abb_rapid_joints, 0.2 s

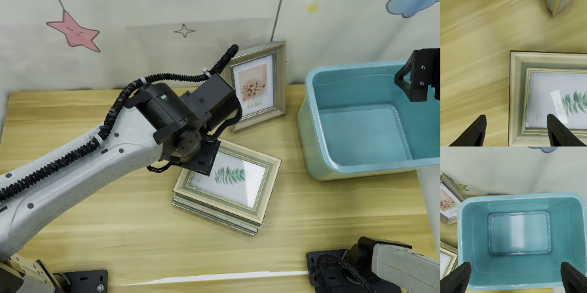R joints -13 77 99 -83 -5 -10, 278 -356 308, 47 -1 -88, -2 -100 1, 94. L joints -52 106 88 -66 -4 -29, 237 25 116, 12 -5 -99, -38 -92 0, 64. Camera 52 0 708, 32 -6 -95, -8 -100 4
T_ROB_R: MoveAbsJ [-12.5,77.4,98.6,-83.3,-5.2,-10.2], vmax, fine, tool0;
T_ROB_R: g_MoveTo 94.0;
T_ROB_L: MoveAbsJ [-51.8,105.9,88.2,-65.9,-4.0,-29.3], vmax, fine, tool0;
T_ROB_L: g_MoveTo 64.2;

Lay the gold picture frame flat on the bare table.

T_ROB_L: MoveAbsJ [-52.3,105.7,85.9,-64.1,-4.3,-28.9], vmax, fine, tool0;
T_ROB_L: g_MoveTo 63.0;
